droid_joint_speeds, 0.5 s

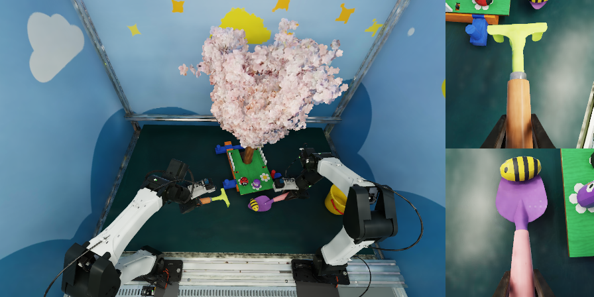R joints 8 96 66 -65 -26 -96, 268 -214 82, -10 43 -90, 99 15 -3, 22. L joints -21 67 52 -53 23 44, 212 149 139, 19 -49 -85, -94 -33 -1, 22. Camera -126 62 870, 64 0 -77, 1 -100 1

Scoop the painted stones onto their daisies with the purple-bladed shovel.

[-0.24, -0.20, 0.10, -0.12, -0.03, 0.34, 1.00, 0.36, -0.21, -0.31, 0.43, -0.04, -0.35, 1.00]
